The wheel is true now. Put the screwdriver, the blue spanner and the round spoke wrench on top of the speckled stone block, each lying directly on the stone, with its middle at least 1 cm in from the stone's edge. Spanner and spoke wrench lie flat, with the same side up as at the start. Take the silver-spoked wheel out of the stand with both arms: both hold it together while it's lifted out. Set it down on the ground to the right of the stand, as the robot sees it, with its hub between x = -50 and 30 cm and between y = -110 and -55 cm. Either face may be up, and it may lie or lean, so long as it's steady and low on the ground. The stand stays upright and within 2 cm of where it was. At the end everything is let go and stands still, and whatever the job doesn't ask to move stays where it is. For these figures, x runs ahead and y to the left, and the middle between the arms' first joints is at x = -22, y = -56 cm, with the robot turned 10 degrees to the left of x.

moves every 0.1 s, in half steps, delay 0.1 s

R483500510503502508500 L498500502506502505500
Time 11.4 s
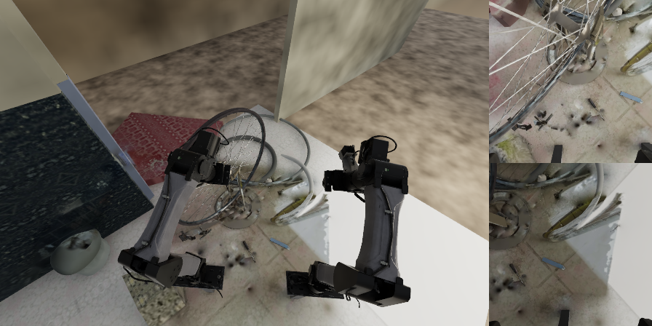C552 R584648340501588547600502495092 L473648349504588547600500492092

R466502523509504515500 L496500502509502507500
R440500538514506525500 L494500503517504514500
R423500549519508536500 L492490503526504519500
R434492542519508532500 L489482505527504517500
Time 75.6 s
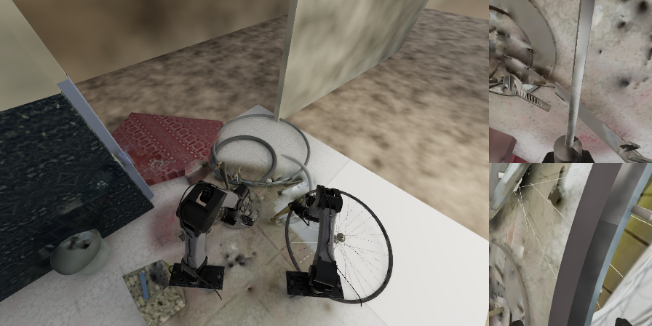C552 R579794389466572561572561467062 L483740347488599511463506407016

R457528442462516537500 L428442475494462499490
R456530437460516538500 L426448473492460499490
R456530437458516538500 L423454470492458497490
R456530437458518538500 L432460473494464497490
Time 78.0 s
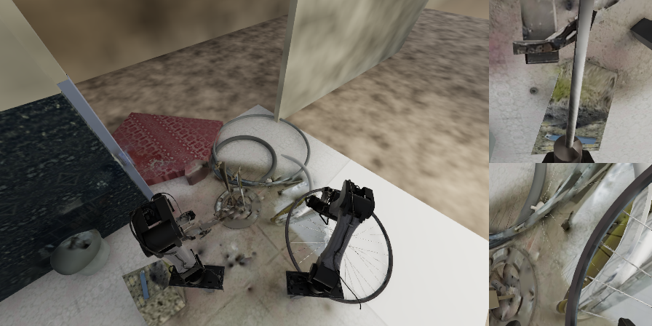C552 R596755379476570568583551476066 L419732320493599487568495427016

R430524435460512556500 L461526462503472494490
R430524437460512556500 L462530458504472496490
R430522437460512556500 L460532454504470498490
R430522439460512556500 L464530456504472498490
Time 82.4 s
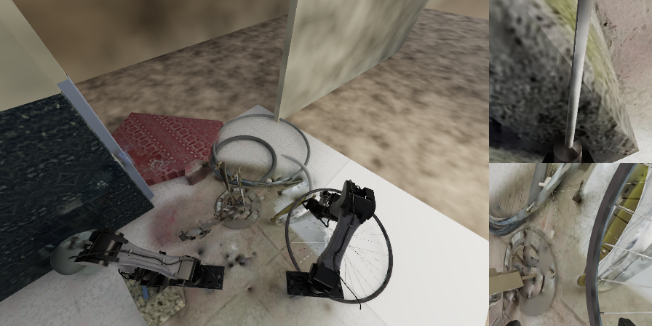C552 R590756373465571561572562469066 L400775280502599486600497497016

R486510483485508515500 L484506496
R488510483485508515500 L484506496
R488510483485508515500 L484506496
R488510483485508513500 L484506496
R488510483485508513500 L484506496
R488510483485508513500 L484506498
R488510483485508513500 L484506496
R488510483485508513500 L484506496
R488510483485508513500 L484506498
R489510485487506511500 L484506496
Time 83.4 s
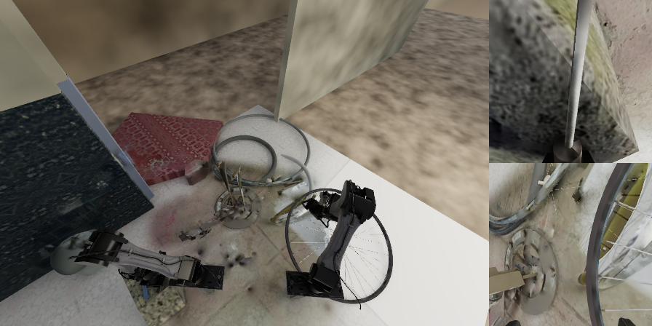C552 R589757372464572560570563467066 L400775280502599486600497497016

R491508489491504509500 L484506496
R495504493493502505500 L484506496
R496502498 L484506496
R496502498 L484506498
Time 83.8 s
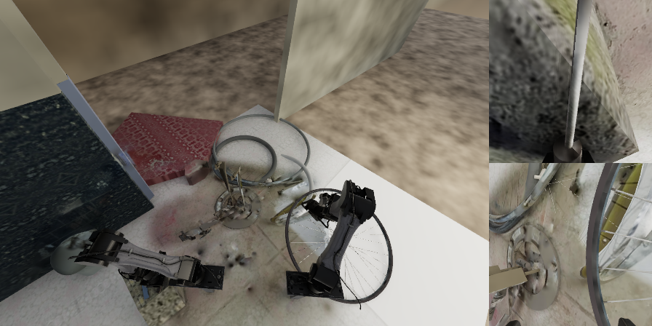C552 R588757370463573557568564463066 L400775280502599486600497497016

L484506498
L484506496
L484506496
L494500499500498502519
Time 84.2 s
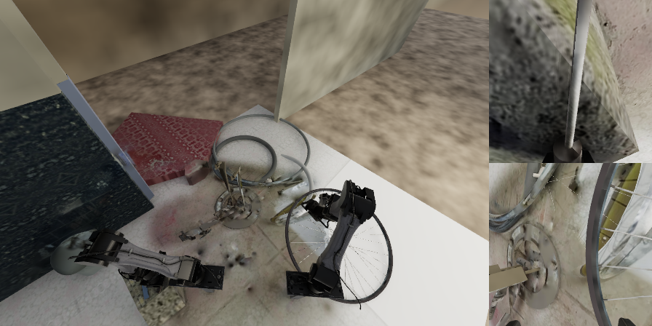C552 R588757370463573557567564462066 L400775280502599486600497496016

L504496502500498502519
L504496502500498502517
L506494501
L498478502
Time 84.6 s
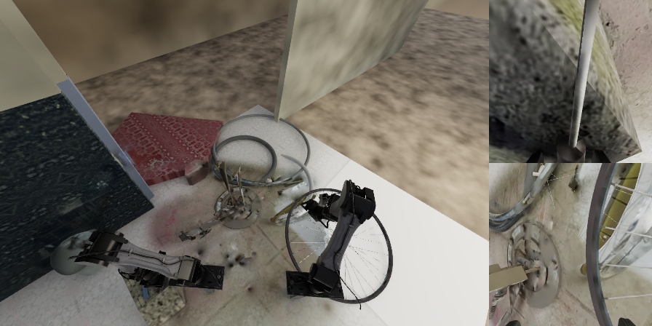C552 R588758370462573556567564462066 L399775280502599486600498496034

L490460503500498504500
R502500504 L477420510501496506500
L470386519501496506500
R502498504 L462402539500492502508
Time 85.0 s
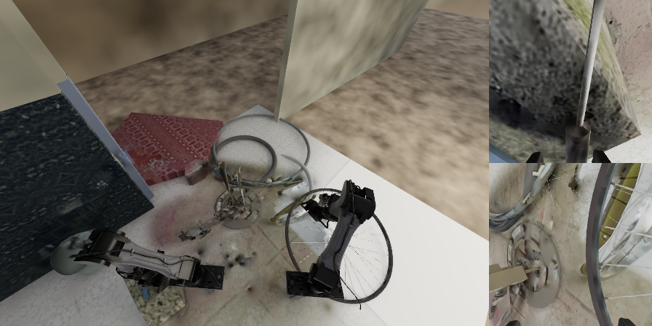C552 R588758370462574556567564462066 L398772280500599486600500496035

R502498504 L465436553501490494508
R502500504 L468470557499488488500
R502498504 L466484557499484488508
R502498504 L470494559499482488508
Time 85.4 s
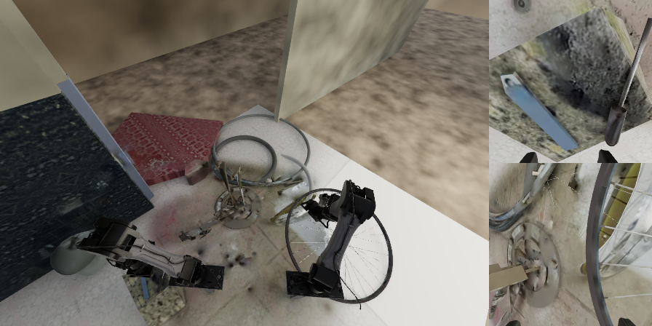C552 R588758370462574556567564461066 L386759289494599487600506497044

R502498504 L474500558497480486505
R502498504 L474502562497480488509
R502498504 L470502563497480490508
R502498504 L470504561497482490500
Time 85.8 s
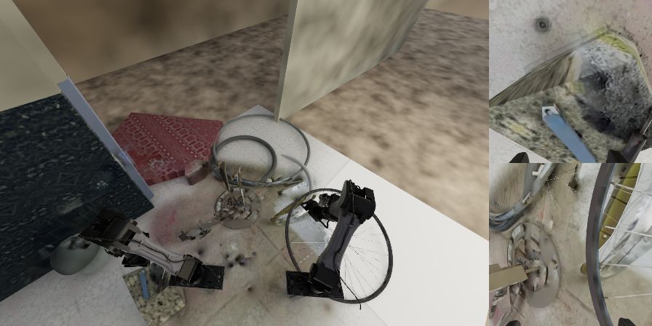C552 R588758370462574556567564461066 L378759299496599486600504502055

R502498504 L470514559497480490508
L470522557495480491508
L475526554495480491505
L478542542493480491505
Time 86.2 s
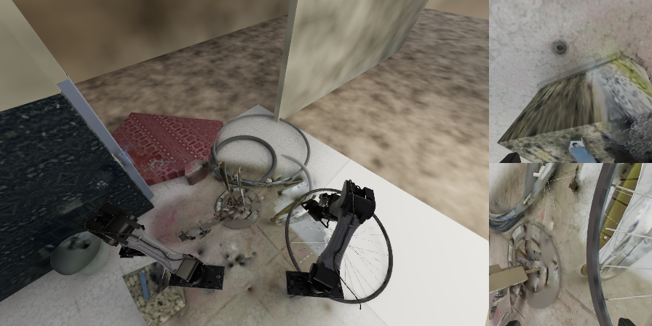C552 R588757370462573557567564462066 L370762310498599485600504507064

L479556530491480491505
L480564522491480491500
L487572509489480491500
L492574503489482491500
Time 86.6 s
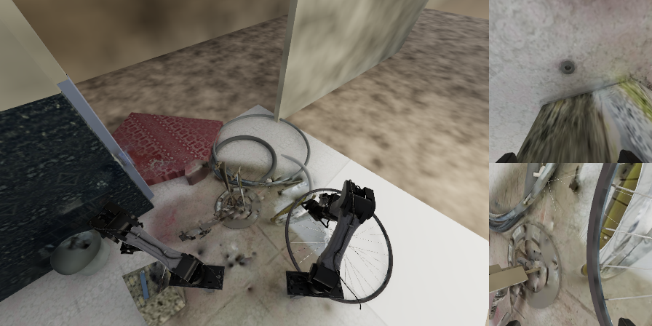C552 R588757370462573557567564462066 L364773316501599483599502514069

L492576497489484493500
L495578487489484493500
L498578480489484493500
L498576476488484495500
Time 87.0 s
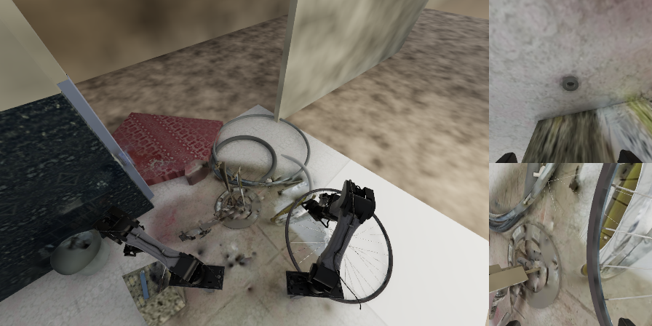C552 R588757370462573557567564462066 L362785316503598480598501519069

L501574470490486495500
L503566464492488495500
L502556462492488495500
L499546468494488497500
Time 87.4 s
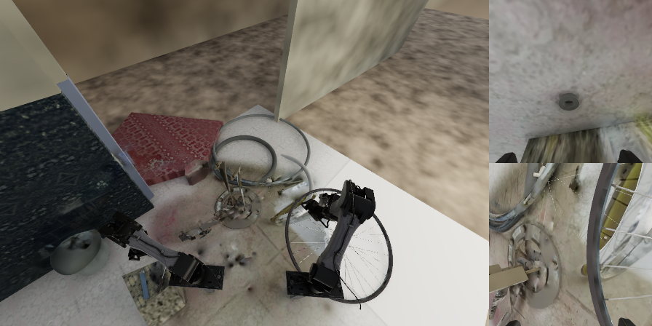C552 R588757370462573557567564462066 L362799313506597476597499523069

L494530479496490500500
L498524484498492500500
L497522486498494500500
L496522483498494500500
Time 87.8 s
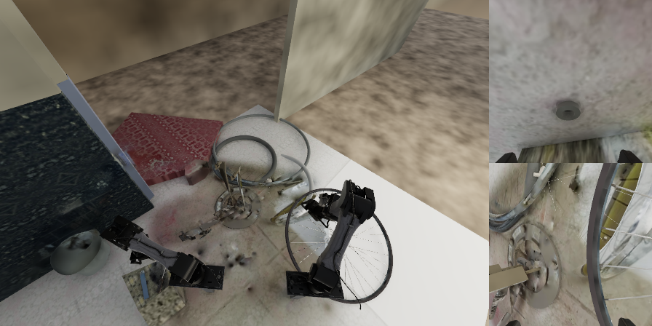C552 R588757370462573557567564462066 L363804311508596474597499525069

L496522483498494500500
L495520485498494500500
L493518487500494502500
L493518487
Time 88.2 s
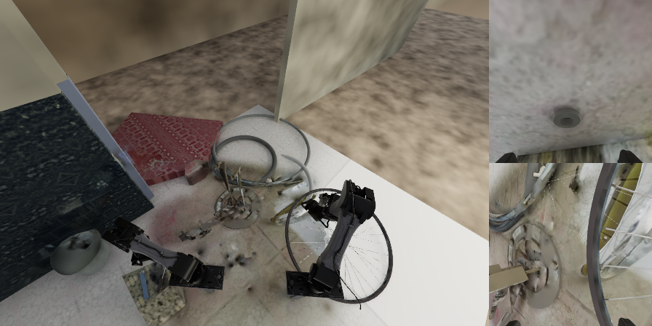C552 R588757370462573557567564462066 L363808310508596474597499525069

L493516487
L493512489
L491508491
L491504493
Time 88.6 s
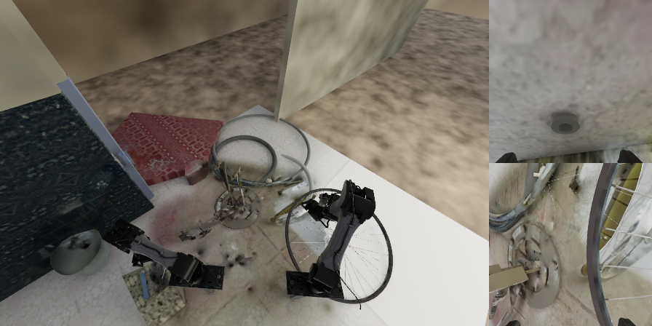C552 R588757370462573557567564462066 L364810309509596474597498526069

L491502493
L491502493
L491502493
L493502493
L493502493
L493502493
L493502493
L493502491
L493502493
L497502494
L498502498
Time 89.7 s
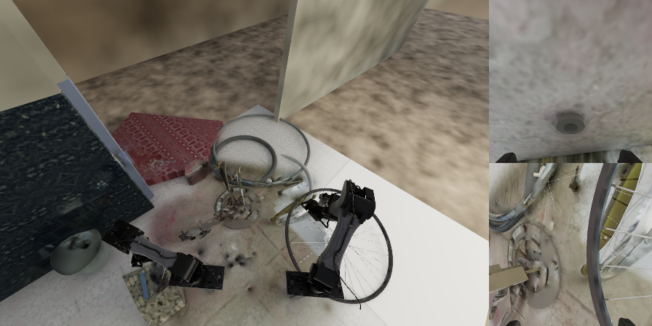C552 R588757370462573557567564462066 L363810308508596474596499527069

hold
hold
hold
hold
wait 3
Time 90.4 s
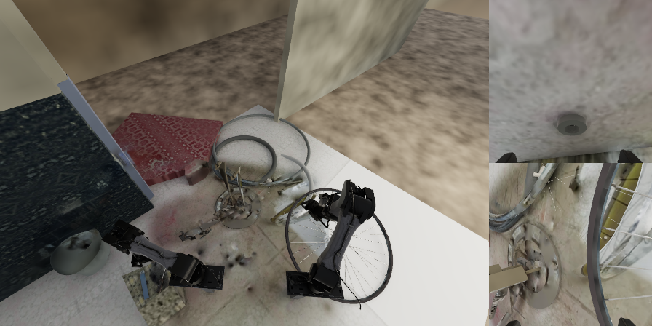C552 R588757370462573557567564462066 L362810308508596474596500527069

hold
L505504494
L509510495
L511510495
L511514493
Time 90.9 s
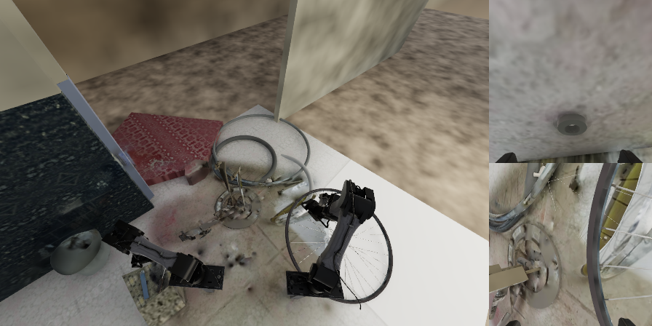C552 R588757370462573557567564462066 L362810308508596474596500528069

L509514495
L509514495
L509516493
L509518493
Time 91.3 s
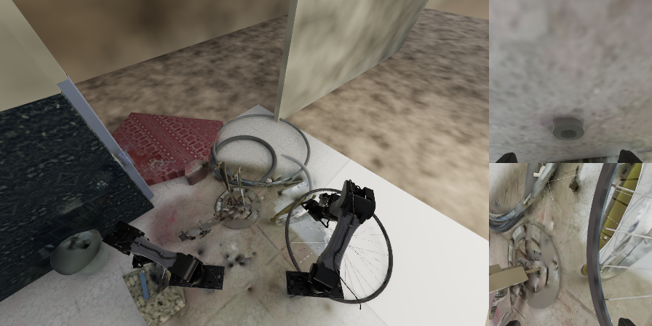C552 R588757370462573557567564462066 L363812307508596474596499528069

L509516495
L505516494
L500516498
L496514500
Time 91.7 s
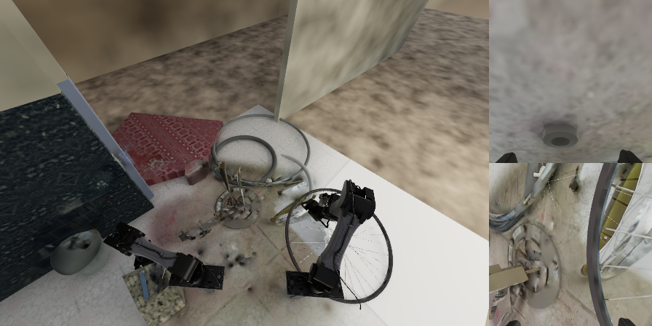C552 R588757370462573557567564462066 L365815306509596474596498528069

L494514499
L494514499
L494512499
L496514498
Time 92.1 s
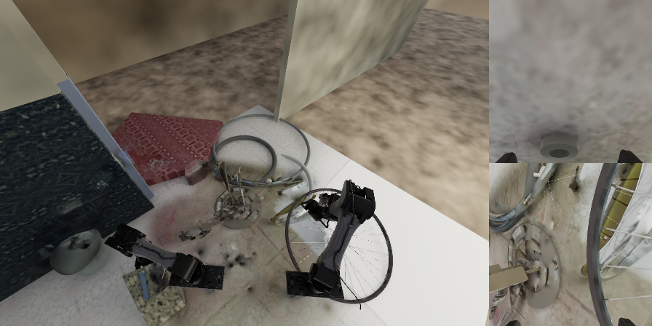C552 R588757370462573557567564462066 L365817305509596474596499529069

L496514498
L494512499
L498512500500504500500
L500500500500500500500
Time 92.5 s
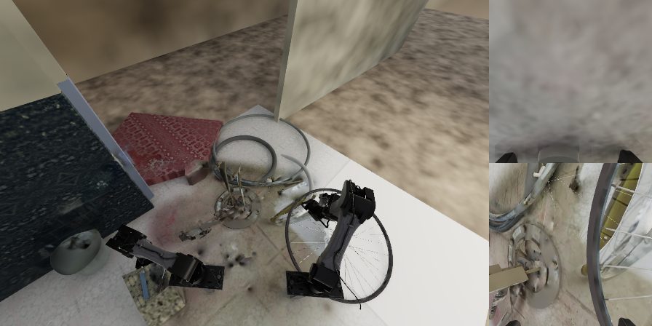C552 R588757370462573557567564462066 L365819305509596474596499529069

L500500500
hold
hold
hold
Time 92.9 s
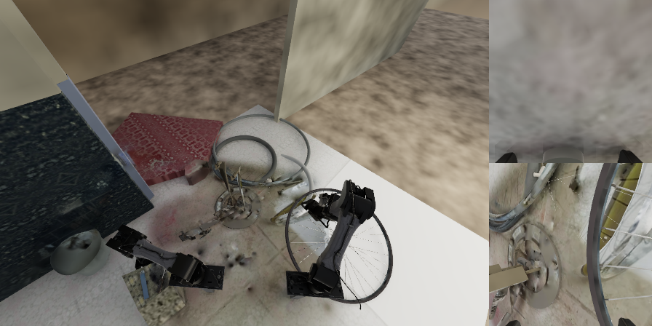C552 R588757370462573557567564462066 L365819305509596474596499529069

hold
hold
L502502500500500500460
L504506500500500500460
L500506500500500500460
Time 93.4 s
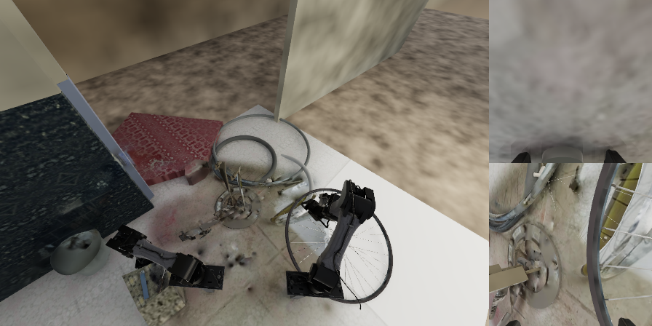C552 R588757370462573557567564462066 L365819305509596473596499529041

L498508502500500502469
L498508502500500502476
L498508502502500502476
L498508502502500504476
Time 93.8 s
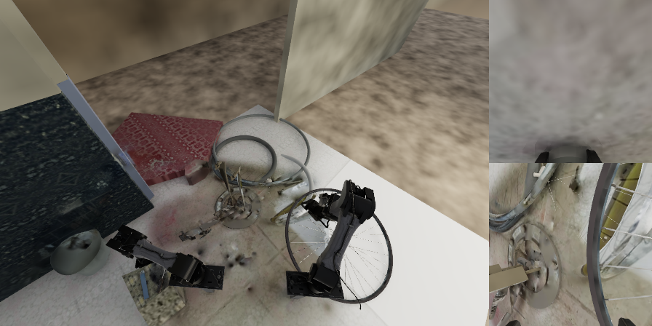C552 R588757370462573557567564462066 L365819305510596473596498529024

L498508502
L485484505501500506490
L475460510503500508490
L469422529503502508490
L463384551503502510490
L448358583505502515490
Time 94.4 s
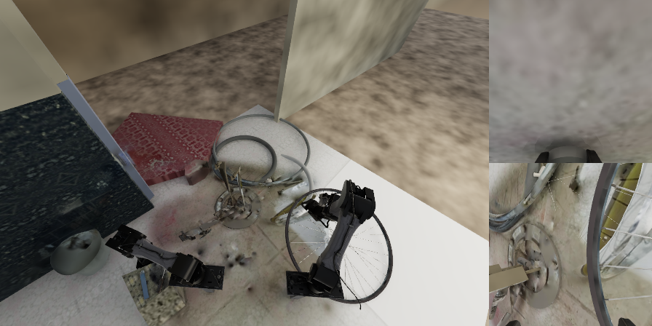C552 R588757370462573557567564462066 L368817304512595472595497530024

L446380579505502515490
L463386589505502513490
L494394580
L514386580
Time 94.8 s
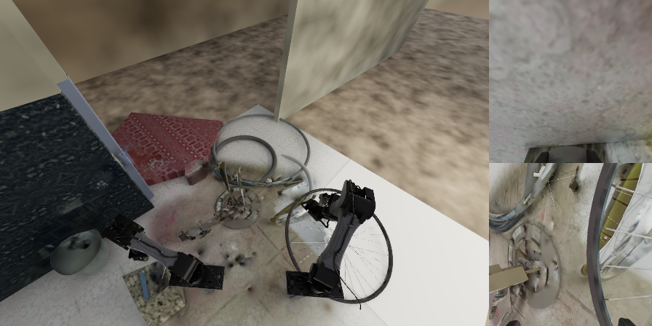C552 R588757370462573557567564462066 L360802314504597475596504529024

L516366564498498496490
L512348541498494496490
L517350492499490492490
L525360452499488488490
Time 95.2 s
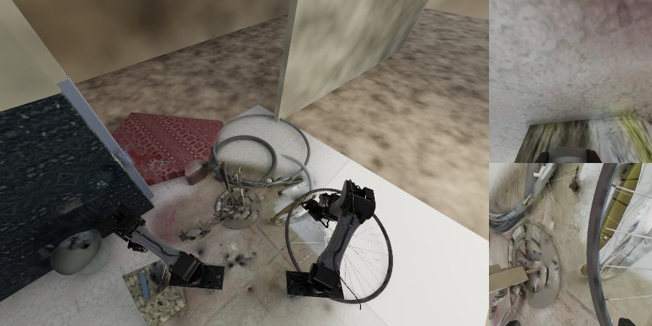C552 R588757370462573557567564462066 L362790322505596472596503528024

L535370431499486488490
L541374426501484488490
L548394436503486490490
L549412447507490495490
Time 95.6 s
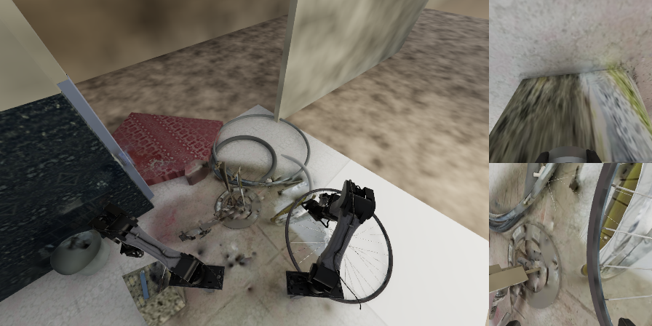C552 R588757370462573557567564462066 L367770310513595470593499537024

L548432456506492499490
L553454455508492503490
L544470456511492509490
L538476458511492511490
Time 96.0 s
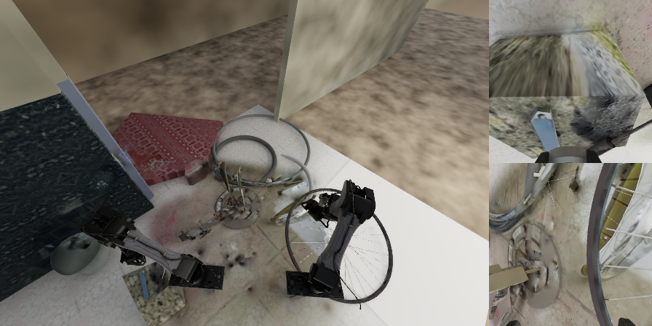C552 R588757370462573557567564462066 L378763299520593470590495544024

L528494463513492515490
L521508468512494517490
L518516476512496517490
L503524490512500517490
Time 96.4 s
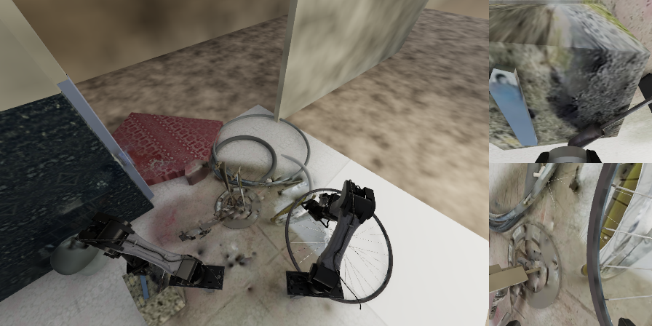C552 R588757370462573557567564462066 L388765289521593472587495550024

L483526504510502517490
L475528514511504515490
L487530513509504509490
L497530510508504505490
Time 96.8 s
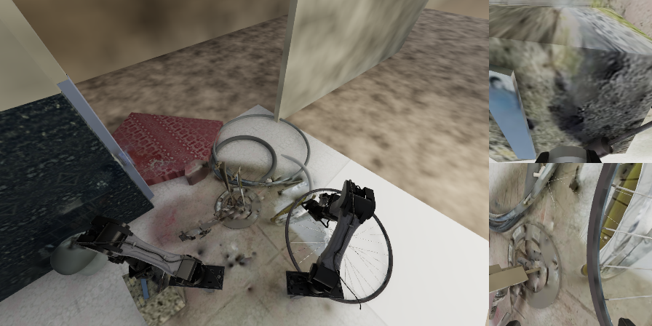C552 R588757370462573557567564462066 L387769288516595474586500551024

L497524510506504503490
L495520510506504503490
L495518510506504503490
L491516511508504505490
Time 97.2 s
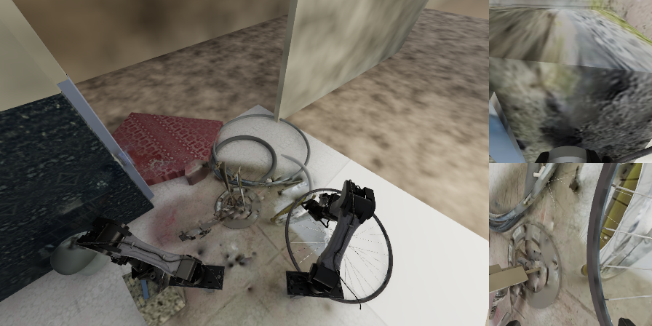C552 R588757370462573557567564462066 L388773287516595474586499551024

L489516511508504505490
L489510511506504505490
L491506511506504503490
L491504511506504503490
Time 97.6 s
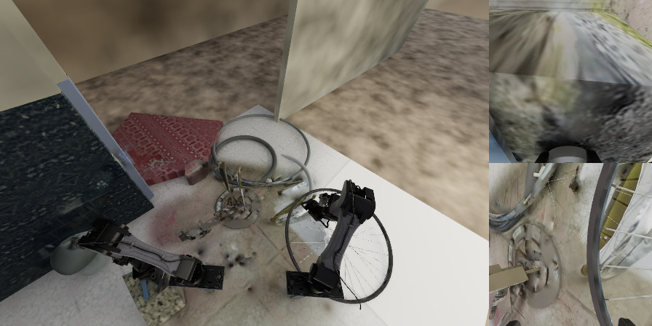C552 R588757370462573557567564462066 L388775287516595474586499550024

L491504511506504503490
L491504511506504503490
L491504511506504505490
L491504511506504505490
L491504511506504505490
L491504511506504505490
L493500505504502502520
L496496500502500500520
L498496500500500500518
L512496503
L506480505504500498500
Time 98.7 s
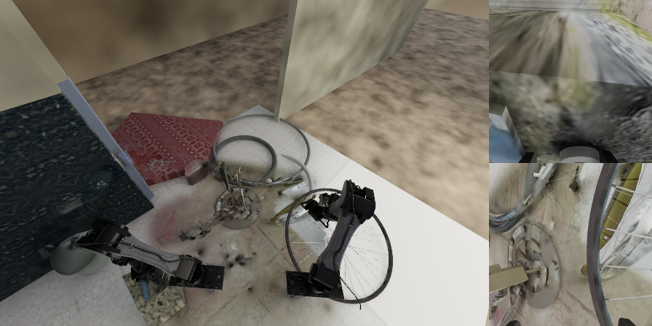C552 R588757370462573557567564462066 L387775287514595473586502550043

L499464506504500500500
L499428508
L499392506
L501364506
L510360505
L530380499501502490500
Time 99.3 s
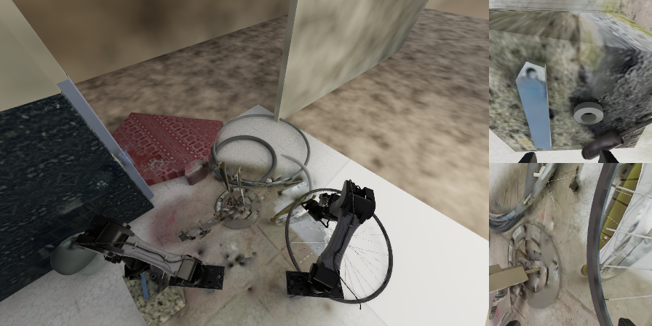C552 R588757370462573557567564462066 L383762288510596474586505551043

L549400495500502482500
L551416493500502482500
L545422496500502484500
L532440499501502490500
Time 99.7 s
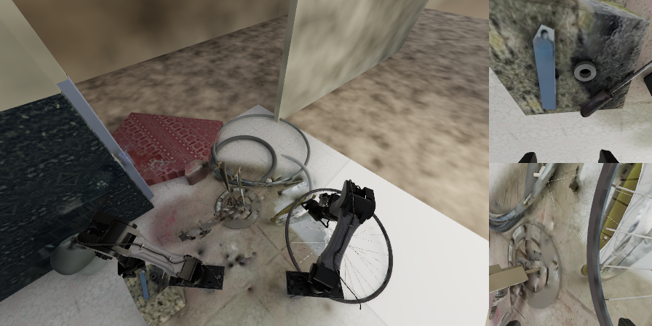C552 R588757370462573557567564462066 L384748287512596473586503551043

L526456501503502492500
L520470502503502494500
L516476504
L514476505
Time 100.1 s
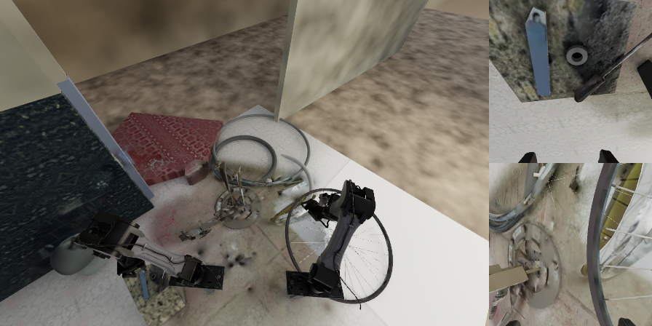C552 R588757370462573557567564462066 L386745287515595472586501551043

L512476505
L512476505
L510476505
L510476505
L510476505
L510478505
L510478505
L510480505
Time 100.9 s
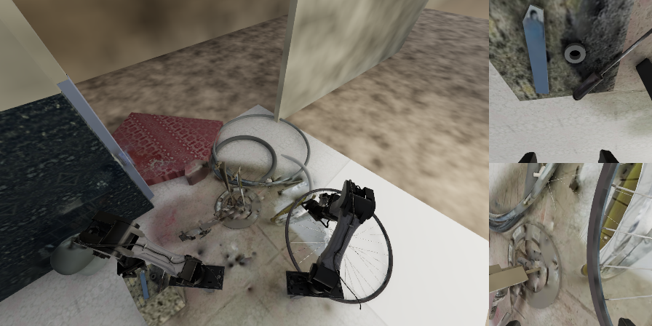C552 R588757370462573557567564462066 L387744287516595472586501551043

L510484505
L510484503
L510484503
L510484505
L510484505
L508484505
L508484505
L508484505
L508484505
L508484505
L508488503
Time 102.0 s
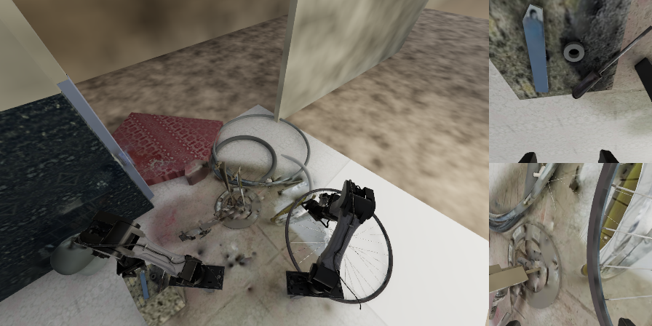C552 R588757370462573557567564462066 L387743287515595473586500551043

L510494501
L510500501
L510502501
L508502501
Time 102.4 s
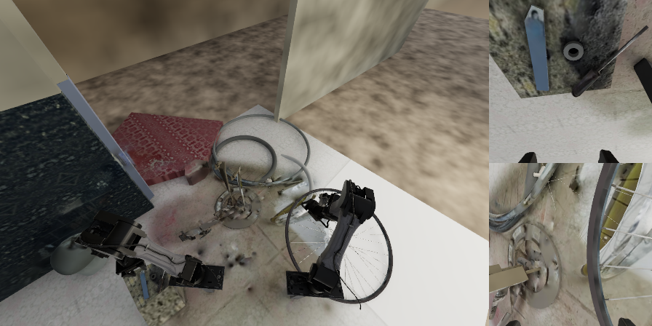C552 R588757370462573557567564462066 L387742287515595474586500550043

L506504501
L506502501
L506502501
L506502501
L506502501
L506502501
L506502501
L504502500
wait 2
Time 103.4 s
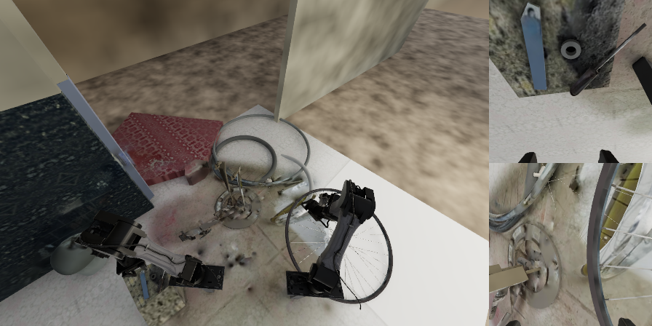C552 R588757370462573557567564462066 L388742287516595474586500550043

hold
hold
hold
hold
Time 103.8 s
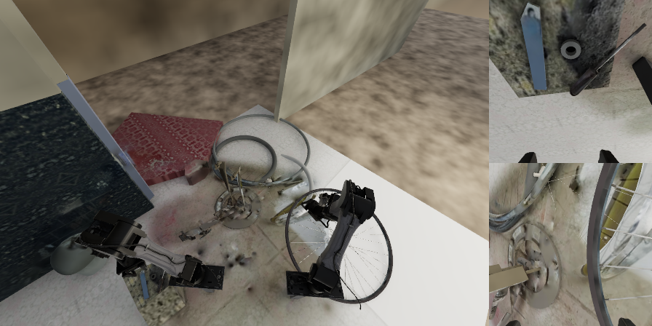C552 R588757370462573557567564462066 L388742287516595474586500550043

done
